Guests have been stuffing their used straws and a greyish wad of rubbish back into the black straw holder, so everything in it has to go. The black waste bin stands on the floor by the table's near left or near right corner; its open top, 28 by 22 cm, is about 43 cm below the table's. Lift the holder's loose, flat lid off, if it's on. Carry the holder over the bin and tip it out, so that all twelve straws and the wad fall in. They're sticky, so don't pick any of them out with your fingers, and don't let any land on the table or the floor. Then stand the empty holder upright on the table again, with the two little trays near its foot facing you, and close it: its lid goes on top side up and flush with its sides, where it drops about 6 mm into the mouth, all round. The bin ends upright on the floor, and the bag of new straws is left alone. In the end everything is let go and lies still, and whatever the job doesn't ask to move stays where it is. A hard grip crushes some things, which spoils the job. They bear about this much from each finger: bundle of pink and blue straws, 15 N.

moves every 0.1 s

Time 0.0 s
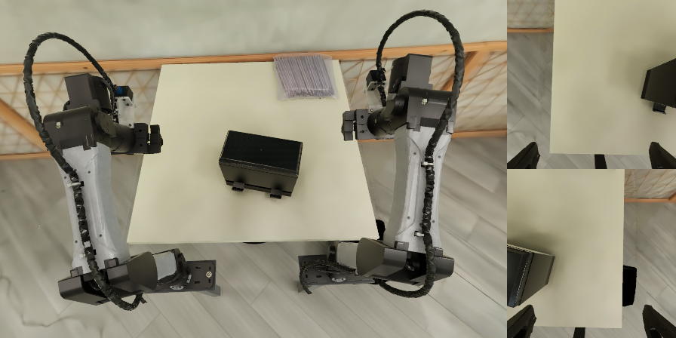C562 R565638349497587549600501504093 L429642342498588547600499506093

R489508500500499503500 L510505504501504497500
R477515500500498506500 L521510509501508495500
R457527499501495512488 L540520517502515490492
R443530500504494517488 L556525522504521486492
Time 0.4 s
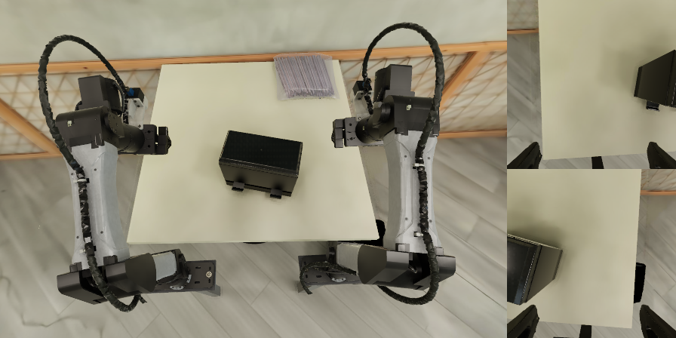C562 R560645348493590544600504507088 L433645343504589546600496500090

R434532499506494522486 L566528525506524482490
R431530502507495524492 L570526527508525480494
R438524504507496523500 L571523526510525480494
R444518506507497522500 L572522526510525479500
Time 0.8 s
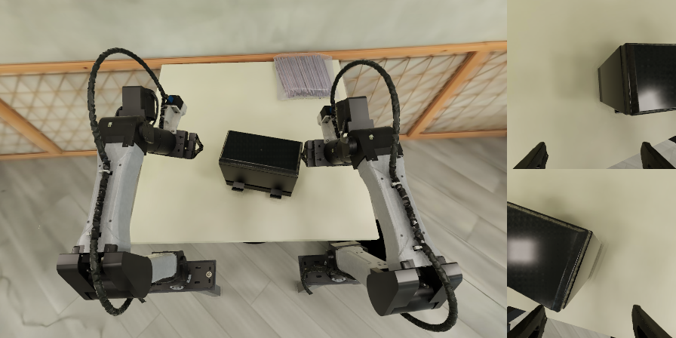C562 R538662343471587540596524516075 L456658349533585542593477473079

R458508508507498518500 L565519523509523481500
R467501508507499515500 L557515520509520482500
R479493509507500511500 L543508515508515486500
R487490507506500508500 L533503511507512489500
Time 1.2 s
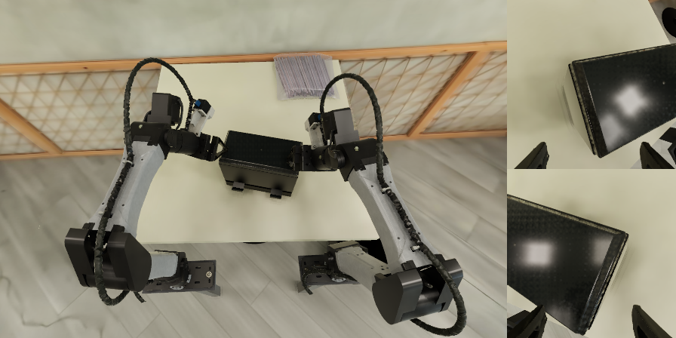C562 R530666344462582542592535517075 L472665354552577538583467455078

R492489506505500505500 L521498508506507492500
R494491504504499504500 L513498504504505494500
R494492502504499503500 L508499501502503496500
R494492502504499503500 L507498500501503497500
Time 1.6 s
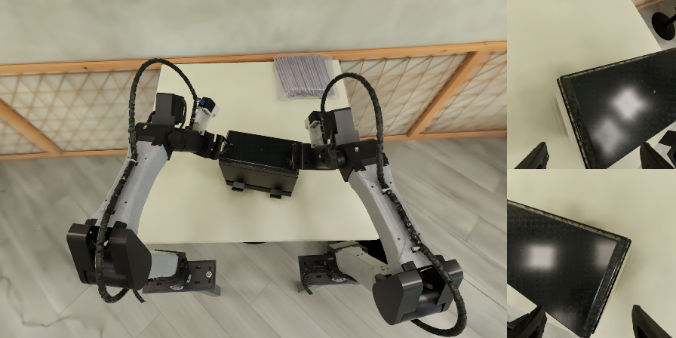C562 R529665345460581544592536517075 L475665356555573539580465451078

R495494501503499503500 L506499499500502497500
R497497501 L506500499500502497500
L505500499
L503501499
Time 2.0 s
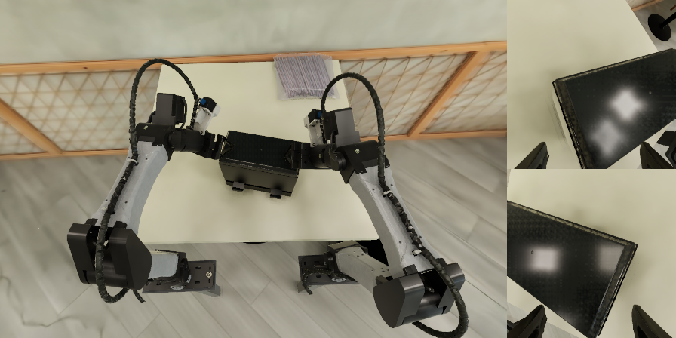C562 R528664345458579545591538519075 L476665356558572539579464450078

L502501499
hold
hold
hold
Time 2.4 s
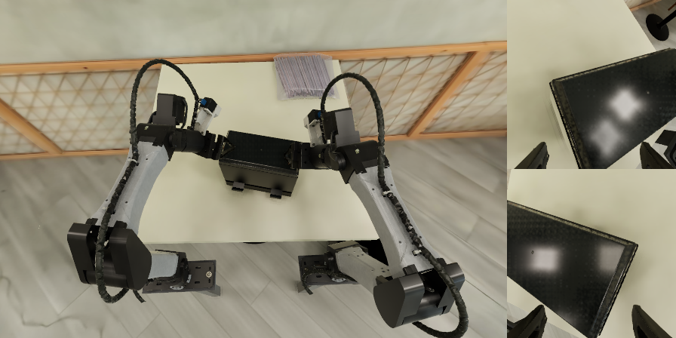C562 R528664345458578545591538519075 L477665355558572538578464449078

hold
R500506503500502499500 L502506501500498500500
R498511507500504499500 L504512502500497500500
R497514508500504499500 L505514502500496501500
R496513509501504499500 L505511504501496501500
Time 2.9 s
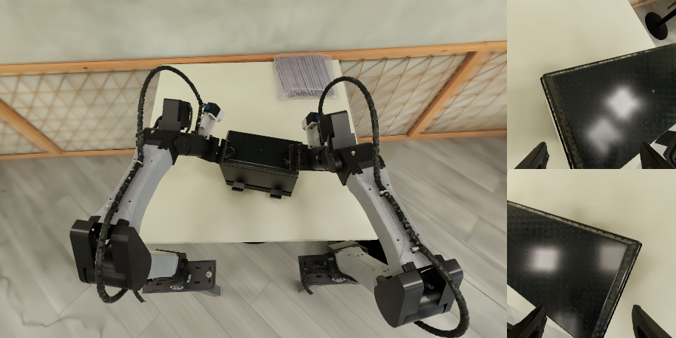C562 R527667345458579545591539517075 L479669354559572537578461451078

R496510507501503499500 L503505505503496501500
R496507505 L502503504503497502500
R498503504 L499500504503498502500
R500502504 L498497504503498502500
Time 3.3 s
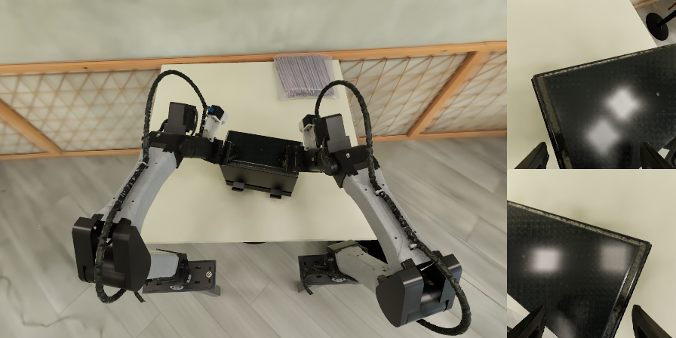C562 R525669346457578545590540516075 L481672355559572537578461451078

R502501504 L496497504503498502500
R502501503 L496497503502498502500
R502502503 L496498502502498502500
R502502503 L496498502502498502500
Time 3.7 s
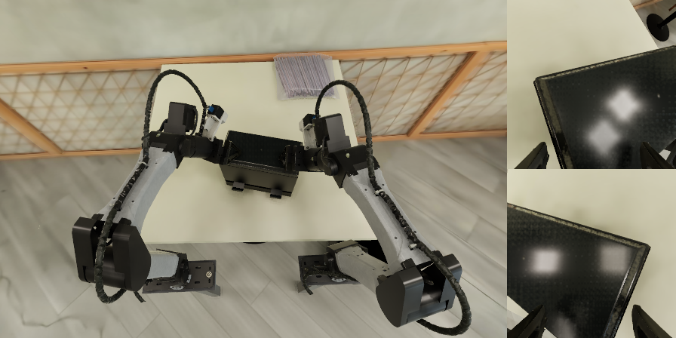C562 R525669346458578546591539516075 L480672355558572538579462451078

R502502502 L496497502
R501501501 L497497501
L498497500
L499497500
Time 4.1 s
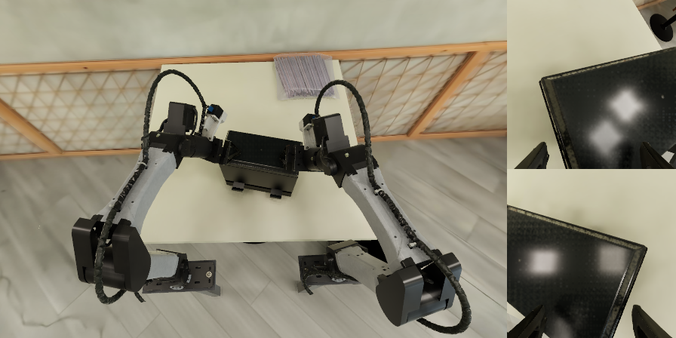C562 R525669347459579546591538515075 L480671356557572539580464452078

L499498500
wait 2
R495500498500497500500 L504500498500501500500
R490500496500495500500 L509500496500503500500
R480493498503492504500 L519498490499507496500
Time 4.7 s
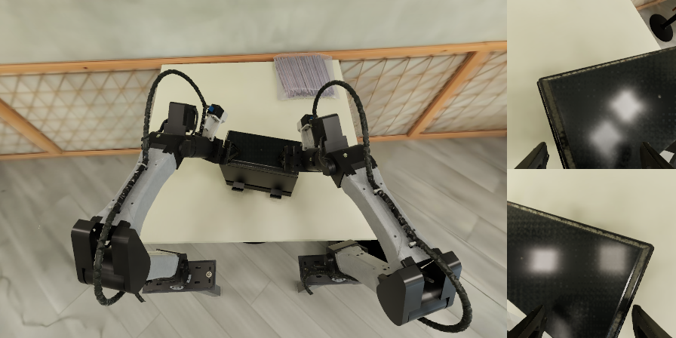C562 R524670346459579545591538517075 L481671355557572539579464450078

R472485502506490508500 L528495485498510493500
R465478504508488512500 L534492480497513490500
R454470505510484516500 L544490473495517486500
R455470505510484517500 L543490473495517486500
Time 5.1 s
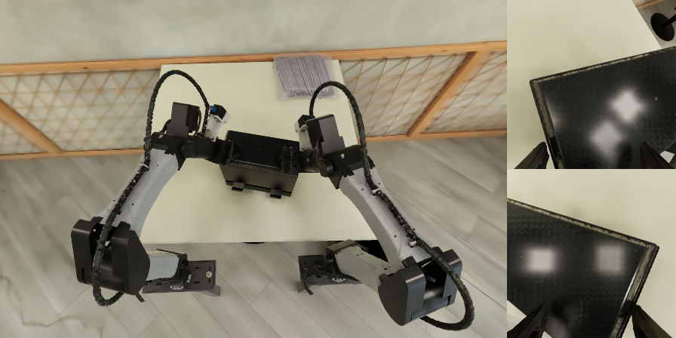C562 R523670346460579546592536517075 L482671355556573540580465451078

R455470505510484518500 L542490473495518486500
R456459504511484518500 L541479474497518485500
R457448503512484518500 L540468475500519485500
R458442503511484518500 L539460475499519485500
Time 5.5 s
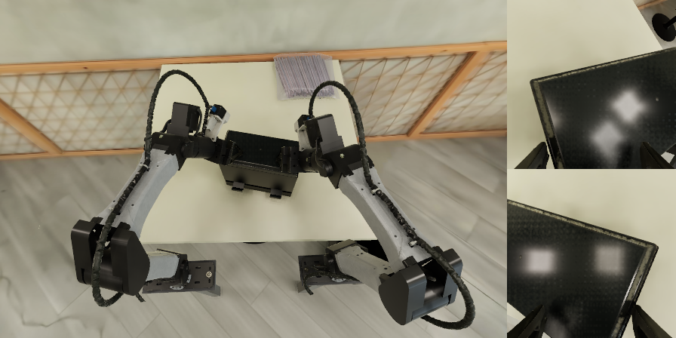C562 R523669346461580546592535517075 L482670355555573540581465452078

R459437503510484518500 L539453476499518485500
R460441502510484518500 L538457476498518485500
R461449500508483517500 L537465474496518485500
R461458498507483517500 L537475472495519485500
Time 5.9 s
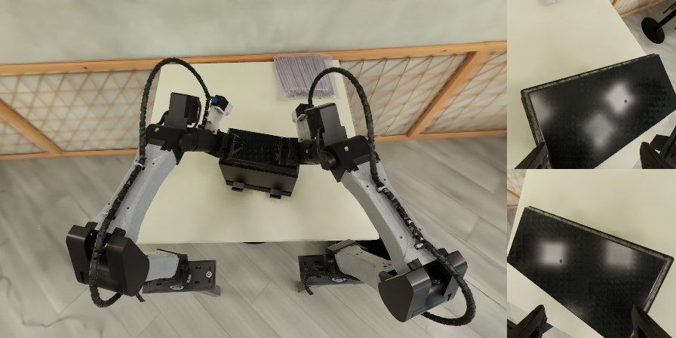C562 R517658347452574547588541524075 L487660353563569537574461445078

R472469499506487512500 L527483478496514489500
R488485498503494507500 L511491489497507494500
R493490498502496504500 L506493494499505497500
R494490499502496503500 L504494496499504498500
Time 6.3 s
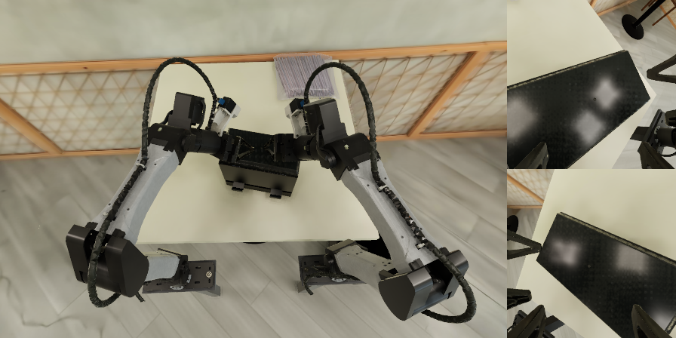C562 R513654347445570545584546530075 L491658350569566531568456442078

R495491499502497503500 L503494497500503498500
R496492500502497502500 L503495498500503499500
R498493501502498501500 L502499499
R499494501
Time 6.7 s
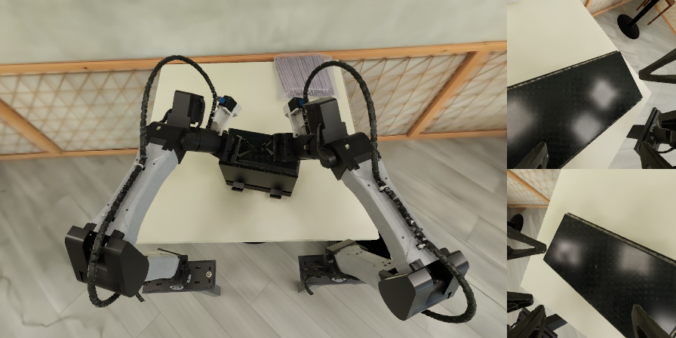C562 R512653347443569545582547532075 L492656349571564529566455440078

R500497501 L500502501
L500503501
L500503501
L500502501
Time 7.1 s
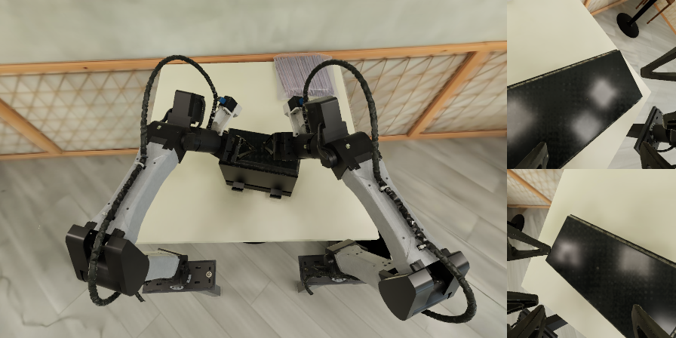C562 R512652347442568545582547534075 L492657349571565528565455440078

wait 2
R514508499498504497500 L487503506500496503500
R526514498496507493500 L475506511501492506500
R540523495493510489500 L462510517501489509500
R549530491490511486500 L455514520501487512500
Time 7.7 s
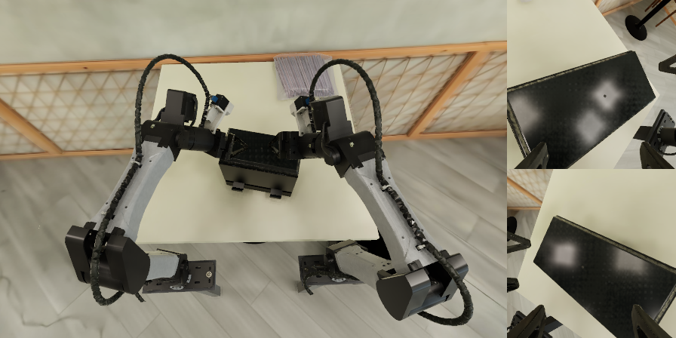C562 R518654348448571547585544528075 L485658352566567533571457444078

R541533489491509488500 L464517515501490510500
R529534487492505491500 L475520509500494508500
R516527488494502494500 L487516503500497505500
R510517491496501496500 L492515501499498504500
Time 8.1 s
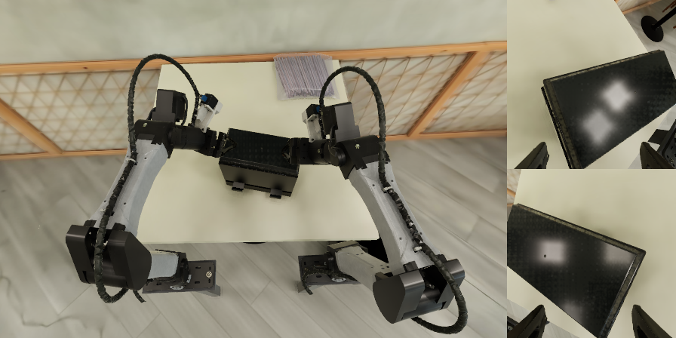C562 R526661347455577546589539521075 L478661355560571537577462448078

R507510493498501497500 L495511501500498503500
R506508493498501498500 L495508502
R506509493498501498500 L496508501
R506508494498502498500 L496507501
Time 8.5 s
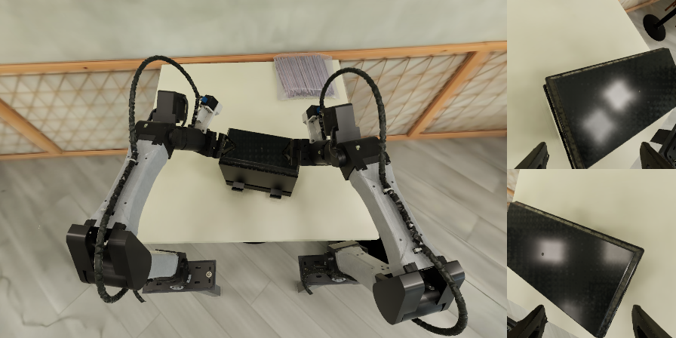C562 R527661346456577546590539521075 L478663355559571537577463449078

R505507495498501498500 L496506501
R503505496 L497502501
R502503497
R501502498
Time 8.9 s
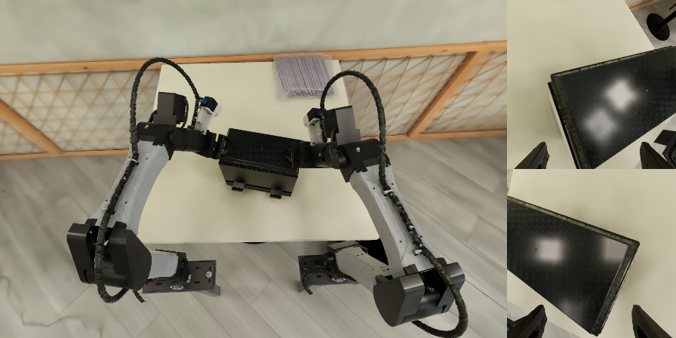C562 R528663345457579545590538520075 L477664355558572538579464450078

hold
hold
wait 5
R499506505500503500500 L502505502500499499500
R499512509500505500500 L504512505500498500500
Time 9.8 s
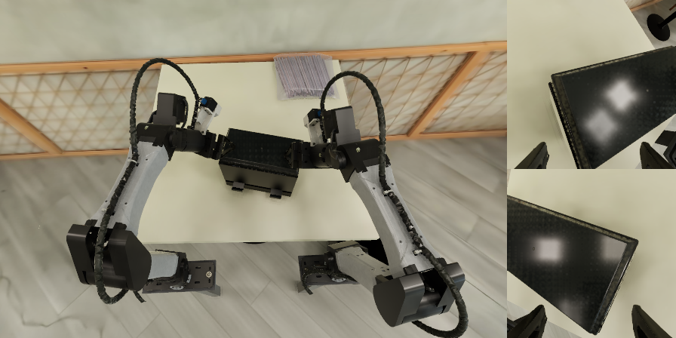C562 R528664345458579545591537519075 L477665355558572539579464450078

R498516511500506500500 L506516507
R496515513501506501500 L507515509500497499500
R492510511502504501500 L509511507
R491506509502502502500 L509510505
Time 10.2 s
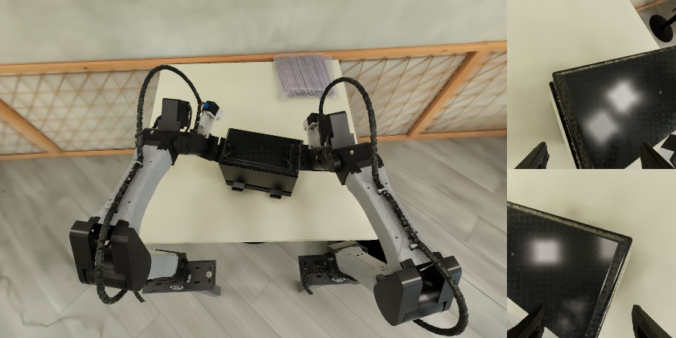C562 R528669346461580545592537515075 L478669356557572540579465451078

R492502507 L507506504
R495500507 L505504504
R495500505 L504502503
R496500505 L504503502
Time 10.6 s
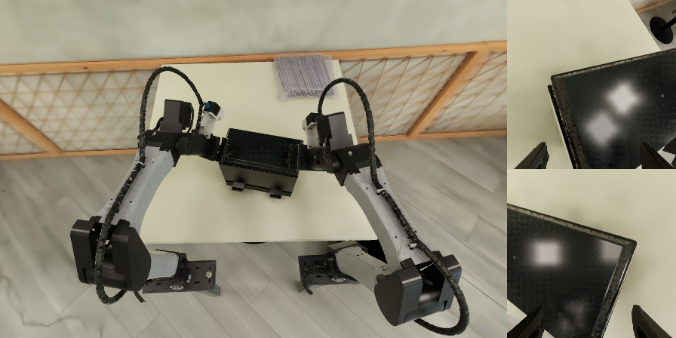C562 R527669347460579546592537514075 L478669357557571541580465451078

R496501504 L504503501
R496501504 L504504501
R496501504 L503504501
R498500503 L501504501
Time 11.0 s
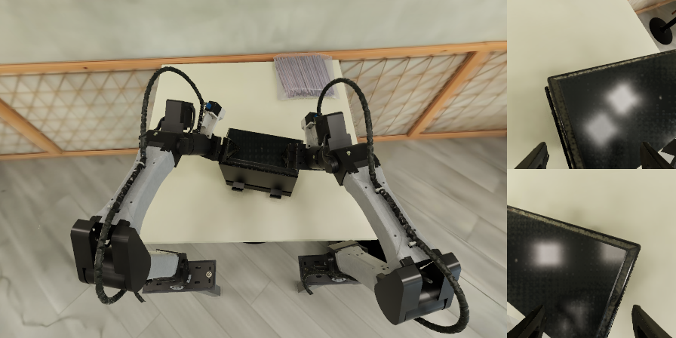C562 R526669347460579547591538514075 L479669357557571541580464451078

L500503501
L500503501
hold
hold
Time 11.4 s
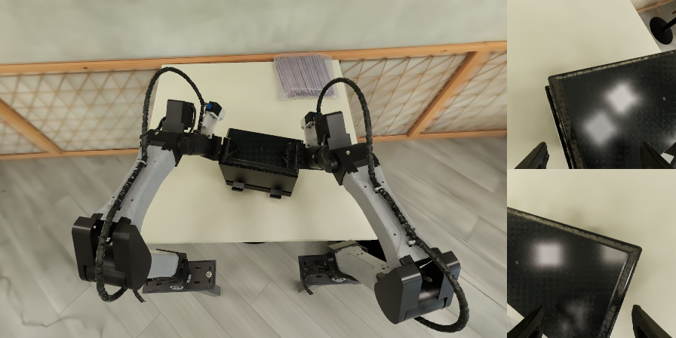C562 R526669348460579547591538514075 L479670357557572540580463452078

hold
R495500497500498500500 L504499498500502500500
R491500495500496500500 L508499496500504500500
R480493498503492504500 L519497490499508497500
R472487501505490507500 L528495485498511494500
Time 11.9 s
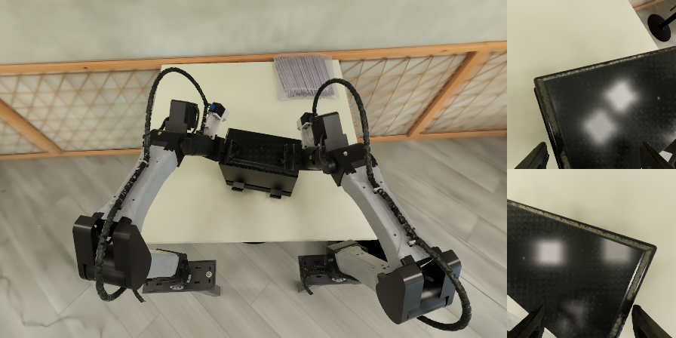C562 R524669347458578546591538518075 L482671356558572539579463450078

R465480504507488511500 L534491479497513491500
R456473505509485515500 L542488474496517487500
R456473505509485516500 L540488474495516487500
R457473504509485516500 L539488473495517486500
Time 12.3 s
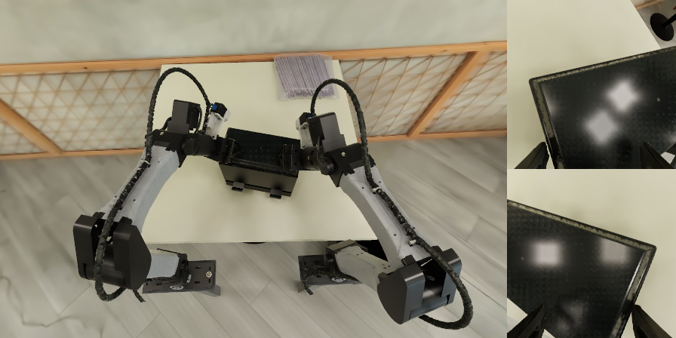C562 R523669347460579547592536517075 L482671357556573539580465451078

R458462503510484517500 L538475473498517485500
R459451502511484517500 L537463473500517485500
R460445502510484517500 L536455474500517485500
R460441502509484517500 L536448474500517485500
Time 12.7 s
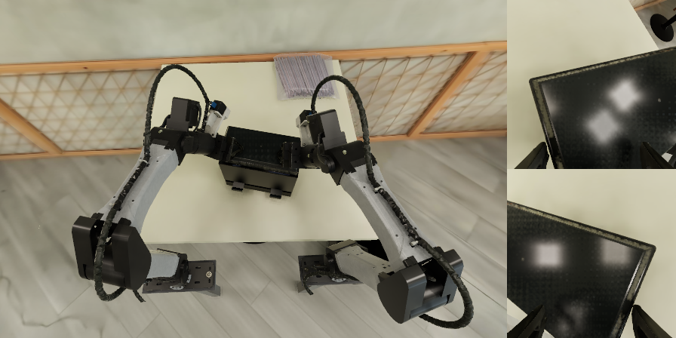C562 R523665348461578548592536517075 L482668357556572540580465451078

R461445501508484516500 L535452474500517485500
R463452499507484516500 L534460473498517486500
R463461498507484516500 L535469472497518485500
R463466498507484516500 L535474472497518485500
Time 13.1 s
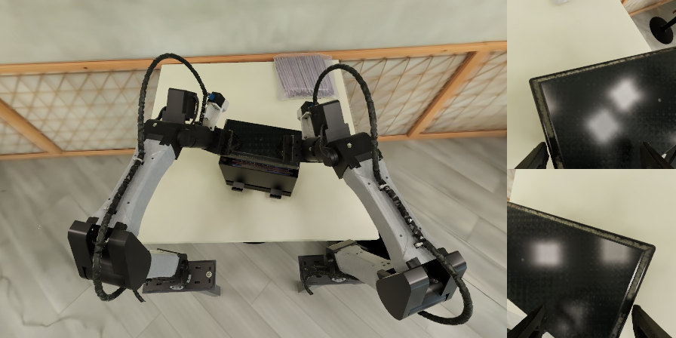C562 R523659348461578549592536517075 L482662357556572541580466451078

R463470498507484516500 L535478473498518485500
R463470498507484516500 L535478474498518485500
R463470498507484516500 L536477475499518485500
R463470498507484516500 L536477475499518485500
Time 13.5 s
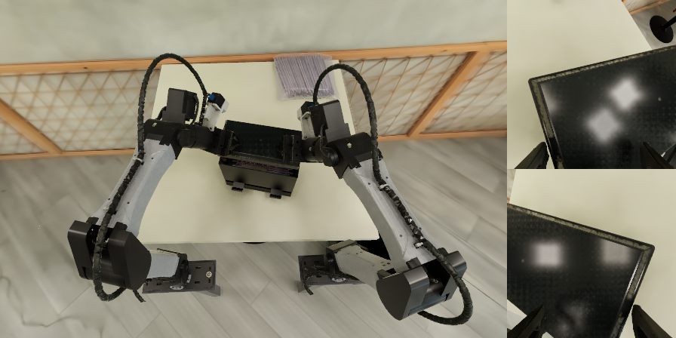C562 R523659348461578549592536517075 L482662357556573540580465451078

R463470498507484516500 L536477475499518485500
R463470498507484516500 L536477475499518485500
R455466512508481517500 L533475486498518483500
R448463525508478519500 L530473497498518480500
R441462545508476519500 L525471516498517480500
R437462556508475519500 L522470528499516480500
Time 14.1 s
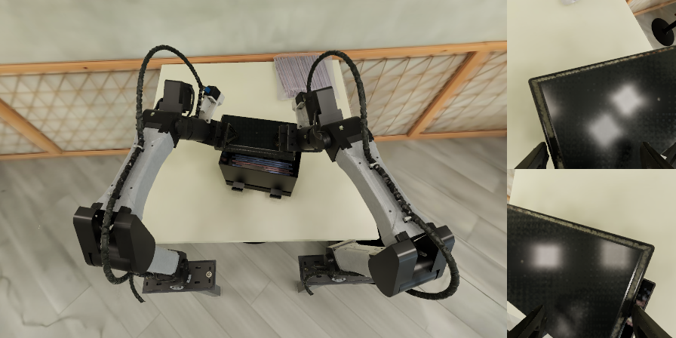C562 R521659355460579546592536518075 L479662362555573540581464454078

R435464559507474519500 L521468534501516480500
R435467556506474518500 L522469534501516480500
R434473554507473519500 L521478536502514484500
R433480553508473519500 L521489538503512487500
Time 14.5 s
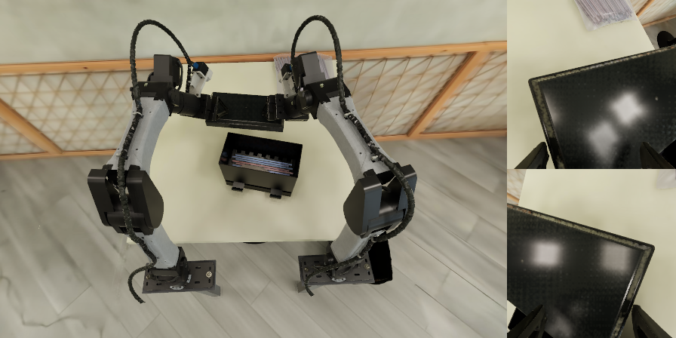C562 R512659381455579542589537525075 L470661386553572544583463459078

R435498544507472519500 L525511528500511487500
R436511536506472519500 L528529521498510487500
R440527524505473518500 L533540513499509487500
R441536517505473518500 L535545511501509487500
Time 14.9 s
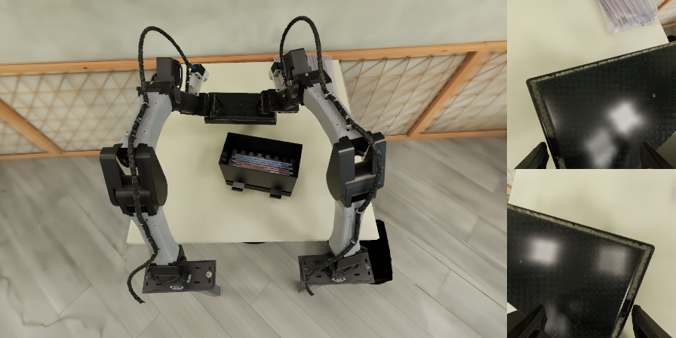C562 R508674395453580536587538530075 L465676395551574544585462465078

R441536514506473519500 L536546510503508487500
R440537513506473520500 L537544513505508488500
R441533510506475520500 L537538513507508488500
R443528507506476520500 L537532513508509488500
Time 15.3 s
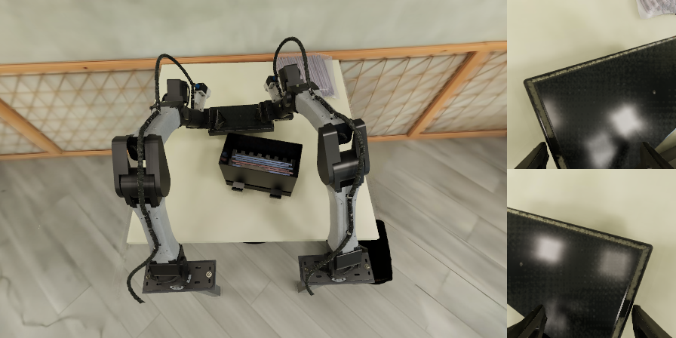C562 R506692402451581532586538535075 L464695399549575545587461471078

R445514499506478520500 L538519509508511488500
R446505493506479520500 L540509506508512488500
R447498488505480520500 L541502502508513488500
R447496485504480520500 L541500499507513488500
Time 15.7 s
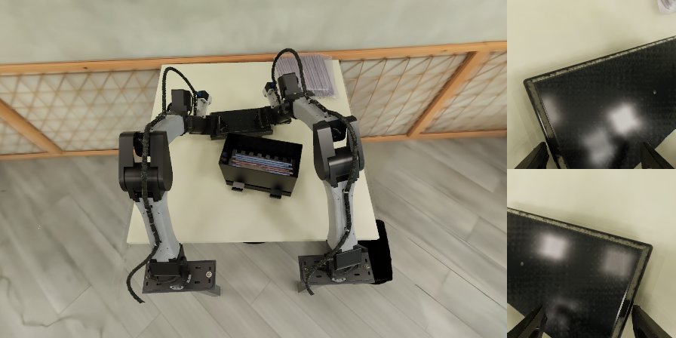C562 R506703407450579534584537539075 L463706401548574548588461472078

R447497483502480520500 L541500498506514489500
R448498482501481519500 L541500496505514489500
R448496481501481519500 L541499496504514489500
R448495480501481519500 L541498495504514489500
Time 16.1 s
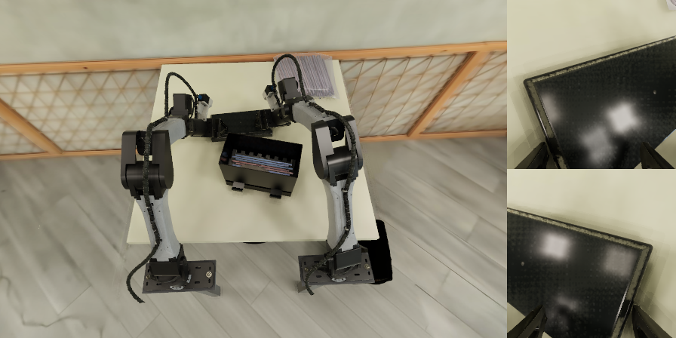C562 R505707407449579535584537540075 L463710402547573549588462472078

R448491480500481519500 L542494495504514489500
R448489480500481518500 L542492494504514489500
R448488479499481518500 L542491492503514489500
R448487478499481518500 L542491492503514488500
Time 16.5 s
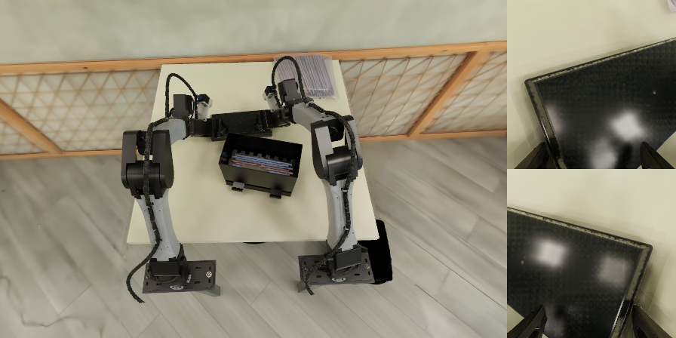C562 R505708408449578536584537540075 L463710403547572550588462472078

R448487478499481518500 L542491491502515488500
R448487477499481518500 L542491491502515489500
R448487477499481518500 L542491491502515489500
R448487477499481518500 L542491491502515489500
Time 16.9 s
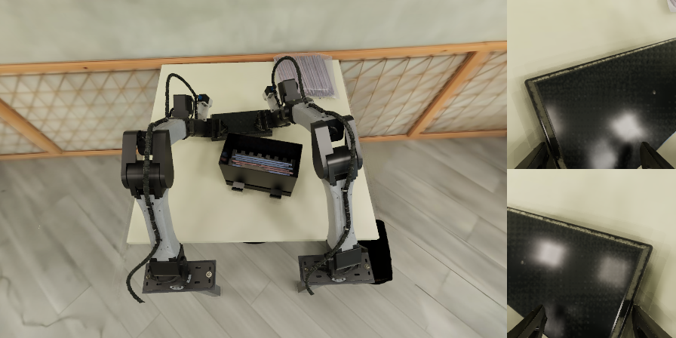C562 R505708408449578536584537541075 L463710403547572551588462472078

R449487477498481518500 L542491491502515489500
R448486477498481518500 L542491491502515489500
R477492487496486509500 L517489495502505493500
R505498497494491500500 L492488500502495498500
R509491498496492500500 L490488498502496498500
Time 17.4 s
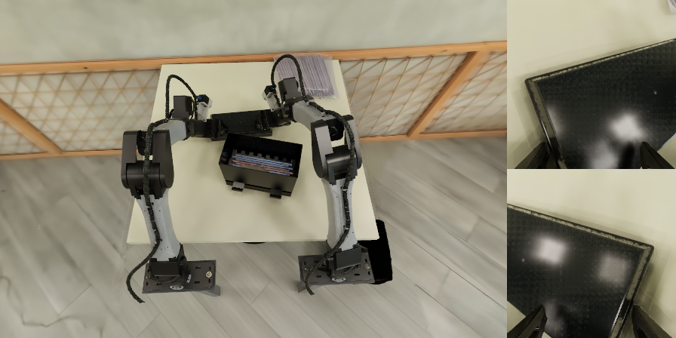C562 R505708408448578534583537542075 L463711403547572551588462472078

R512485498499494500500 L488487496501498498500
R516479494498497499500 L486480500502499500500
R521468494498500498500 L482475502502498501500
R520446480499508494500 L489471501502499502500
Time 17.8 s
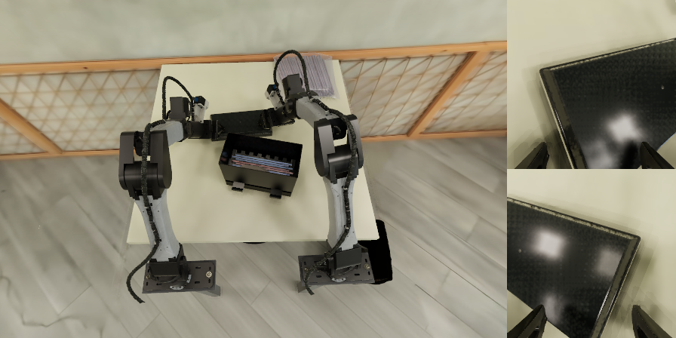C562 R510706407449581530583536543075 L459711402546573551589461476078

R518427464502514490500 L496466503503500502500
R519418446504522486489 L499467504504501502500
R519424436505526485489 L497471505505500502500
R523441430505529485485 L498477503504501502500
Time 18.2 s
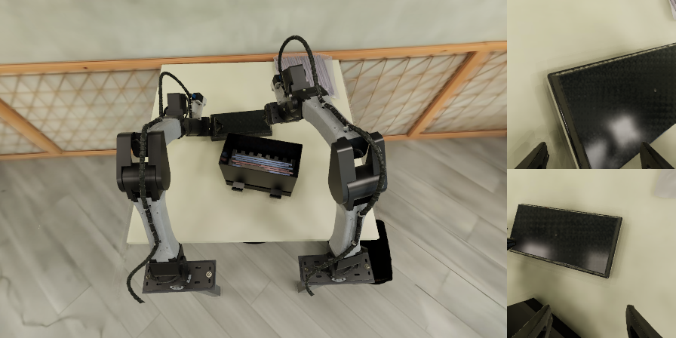C562 R513680392465583544593523530062 L458708402545573552589462477078

R531456428505532485491 L498480502503501502500
R538469426506533485492 L499481502503501501500
R541472426508533486500 L499480503504501501500
R541481433509530488500 L499481504505501501500
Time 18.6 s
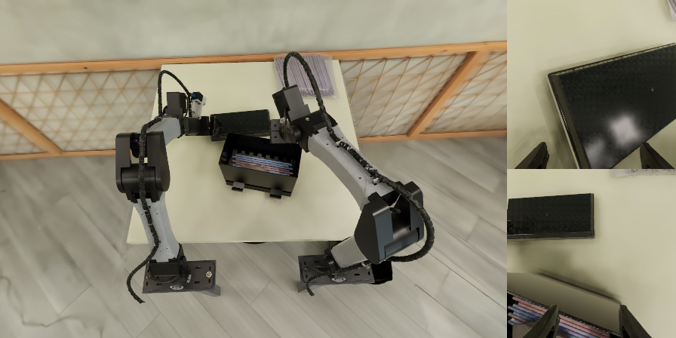C562 R519668367488581557599510507053 L458705402544573552590462476078

R541488441509528490500 L499485504504501501500
R538498455507524491500 L499494502
R533502465505520492500
R527502476504515494500 L499504499
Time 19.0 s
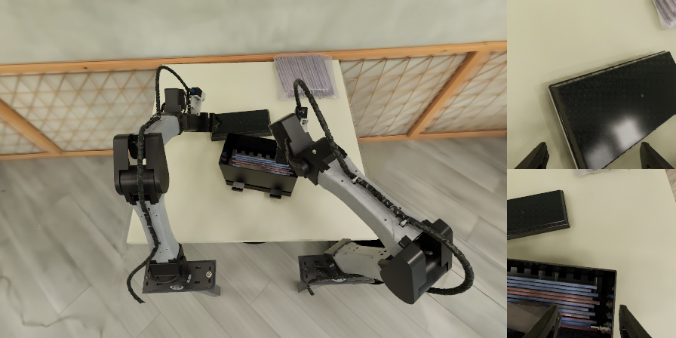C562 R527666353504576564599504489053 L458702403544571554590464474078

R522502482503512495500 L499504499
R517500488502508496500 L500504499
R513499493501506496500 L500504499
R511499495500504496500 L500503499
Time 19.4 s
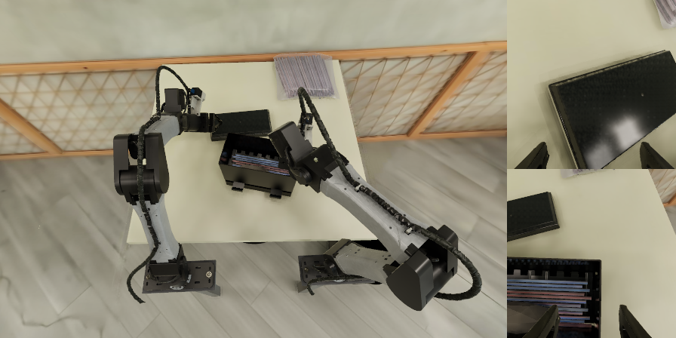C562 R529666350509575566598503482053 L458702403544572554590464474078

R509500495500503497500 L500503499
R508500495499502497500 L500503499
R508500496499502497500 L500503499
R507499496499501497500 L500503499
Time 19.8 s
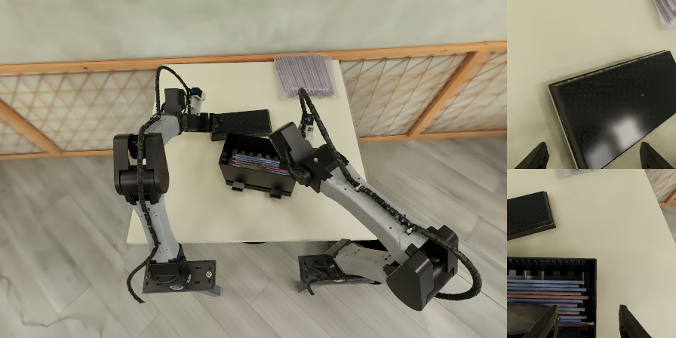C562 R531667349511575565598502481053 L458702403544572554590464474078

R505499497 L501503499
R503499499 L500503499
L500503499
L500503499
